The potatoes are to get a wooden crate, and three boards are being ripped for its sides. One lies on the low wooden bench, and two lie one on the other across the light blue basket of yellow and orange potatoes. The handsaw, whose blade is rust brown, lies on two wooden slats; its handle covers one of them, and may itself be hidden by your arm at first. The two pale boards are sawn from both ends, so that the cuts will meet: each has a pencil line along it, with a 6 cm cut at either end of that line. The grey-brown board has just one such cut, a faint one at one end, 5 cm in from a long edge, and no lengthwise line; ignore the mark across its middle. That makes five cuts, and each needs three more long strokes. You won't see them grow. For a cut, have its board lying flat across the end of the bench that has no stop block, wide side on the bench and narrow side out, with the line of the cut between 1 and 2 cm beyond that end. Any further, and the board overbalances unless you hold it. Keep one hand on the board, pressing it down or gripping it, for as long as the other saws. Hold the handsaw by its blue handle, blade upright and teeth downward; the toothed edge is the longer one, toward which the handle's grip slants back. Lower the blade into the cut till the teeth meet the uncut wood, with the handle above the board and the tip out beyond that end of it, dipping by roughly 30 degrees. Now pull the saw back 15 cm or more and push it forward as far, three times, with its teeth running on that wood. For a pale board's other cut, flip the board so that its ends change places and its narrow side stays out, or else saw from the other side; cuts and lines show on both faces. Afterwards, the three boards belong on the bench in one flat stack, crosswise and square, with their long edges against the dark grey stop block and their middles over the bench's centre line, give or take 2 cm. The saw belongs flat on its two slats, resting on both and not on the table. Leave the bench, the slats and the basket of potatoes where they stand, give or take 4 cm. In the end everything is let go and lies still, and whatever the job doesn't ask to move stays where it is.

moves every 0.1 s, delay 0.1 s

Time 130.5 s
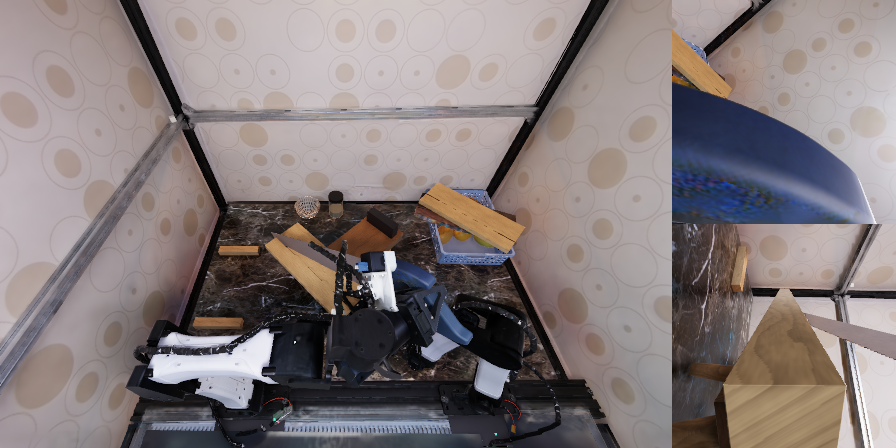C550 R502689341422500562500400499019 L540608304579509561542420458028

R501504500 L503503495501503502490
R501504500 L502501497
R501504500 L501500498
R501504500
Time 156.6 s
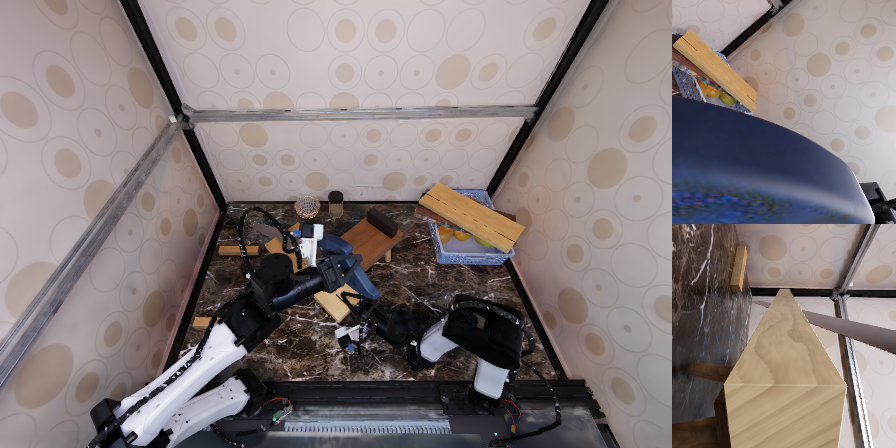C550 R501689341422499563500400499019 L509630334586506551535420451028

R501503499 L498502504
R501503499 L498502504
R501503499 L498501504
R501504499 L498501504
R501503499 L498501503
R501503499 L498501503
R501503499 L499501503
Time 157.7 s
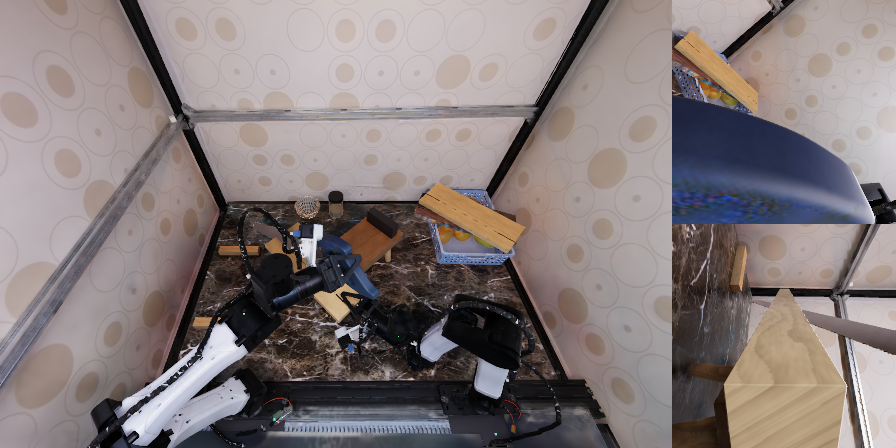C550 R501689341422499563500400499019 L509631335586506551535421450028

R501503500
R501503499 L498496501499500500490
R501503499 L497491502499501501490
R501503499 L495485504
R501503499 L494480505
R501504499497500496490 L494472505499500503490
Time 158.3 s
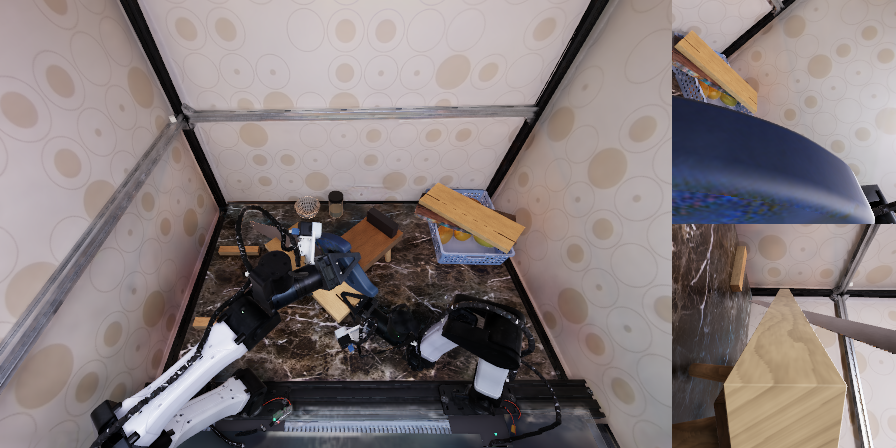C550 R501689341422499563500400499019 L508629336586506551534419452028

R501504500496500494490 L493467505499499504490
R501494500497500495490 L491457500501499503490
R501484501498500497490 L489453495502499502490
R501479500499500500490 L490456490503500501490
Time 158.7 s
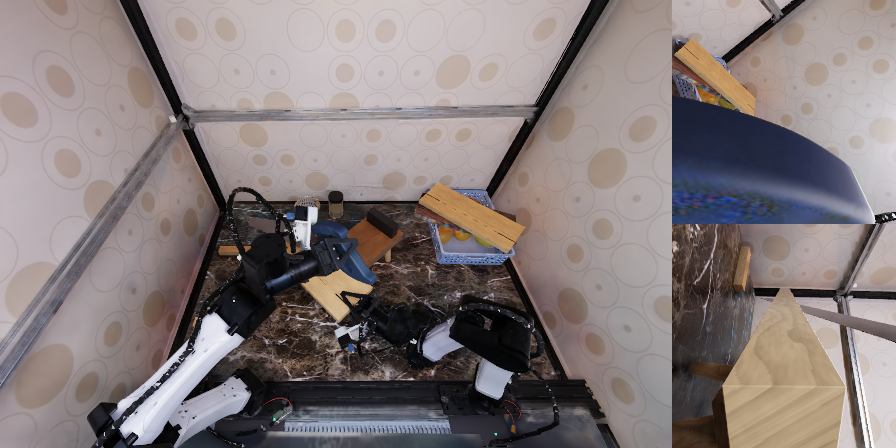C550 R501688341422503563497400501019 L505617338584508554536419454028

R500475500501500503490 L493459486504502501490
R501478500502500504490 L497468487504503500490
R501479500502500505490 L499474489504503500490
R501480500503500505490 L501483492504504501490
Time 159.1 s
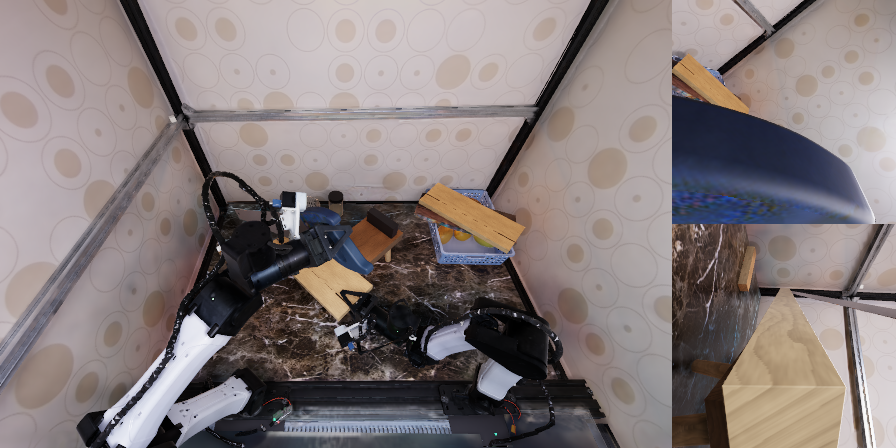C550 R501686341422506562494400502019 L503607336583505555536419453028

R501480500503500505490 L503488493503504501490
R501480500503500506490 L503490493504504501490
R501480500503500506490 L503489493504504500490
R501481500503500506490 L503487493505504500490
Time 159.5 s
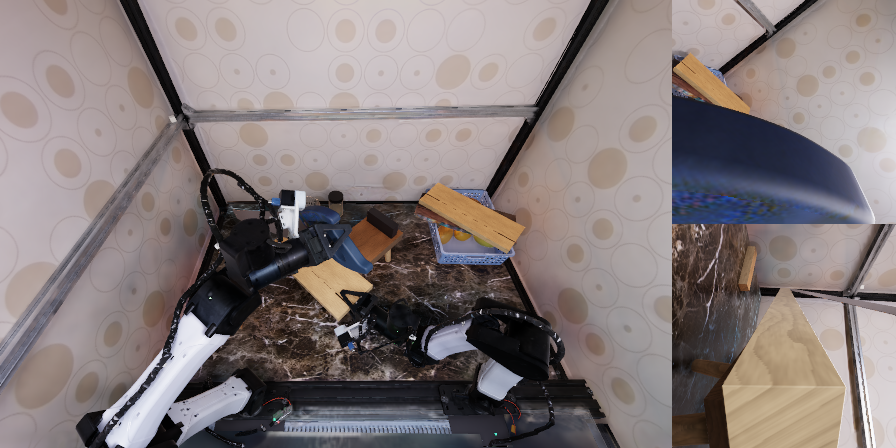C550 R501686341422507562493400502019 L503607336583507555537419454028

R501483500502500505490 L503487493505504500490
R500484500502500505490 L502488493505504500490
R500485500502501506490 L502491494504503500490
R504485501503497506490 L502496496503502500490
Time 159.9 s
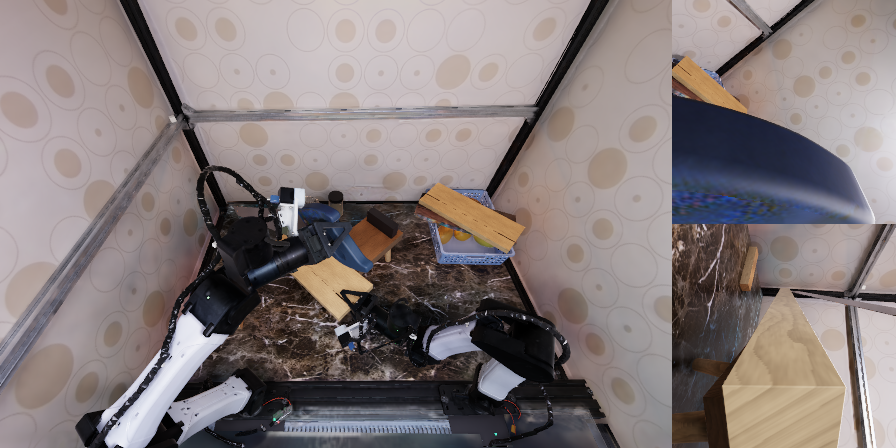C550 R501686341422508562493400503019 L503604335584505554536420451028

R508485501503494506490 L502499498
R520485508503493506490 L500500499
R529486513503493506490 L500500500
R525486513503495506490
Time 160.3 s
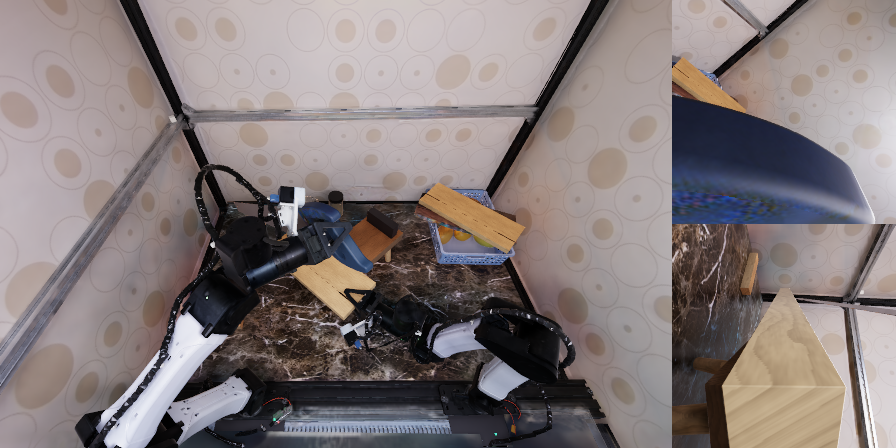C550 R506686342418507556494400503019 L503604335584505554536421450028

R528486518503498505490
R532486522503501505490
R535487525504502504490
R539487529504505504490
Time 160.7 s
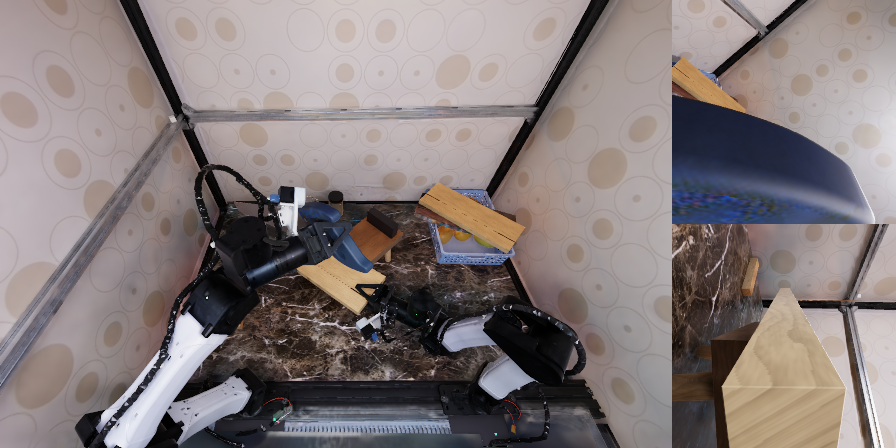C550 R515686346415507552495400505019 L503604335584505554536421450028

R539487531505506503490
R541487532505507503490
R542487535505509503490
R543487536505511503490
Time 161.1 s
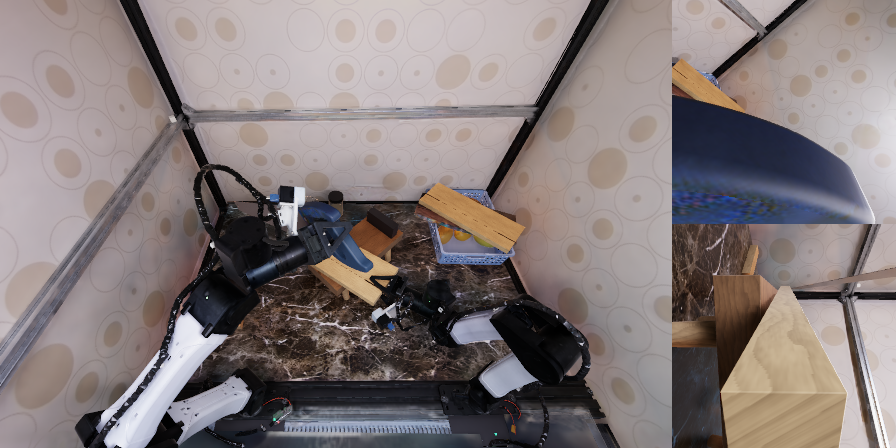C550 R526686353415506552496400505019 L503603335584504554535421450028

R534487531505510503490
R529487529505510503490
R526487528505510504490
R524487528505510504490
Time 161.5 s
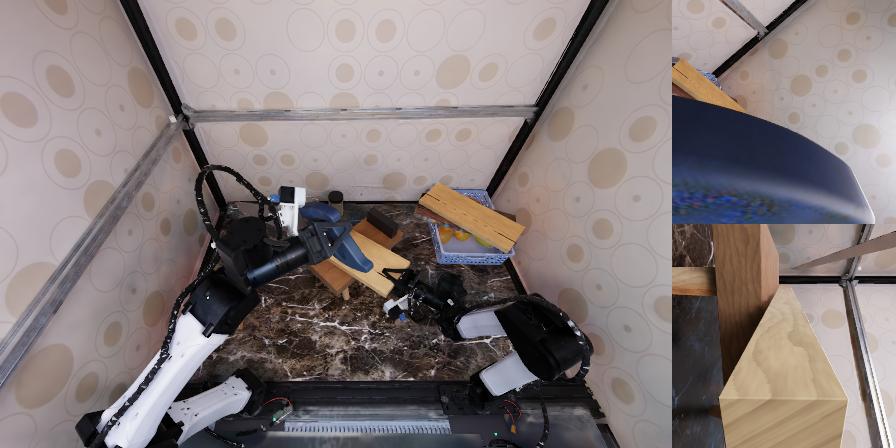C550 R534686359416506554496400505019 L503604335584504554536421450028

R523488529505511503490
R522488530505511503490
R522489531506512503490
R521491531506512504490
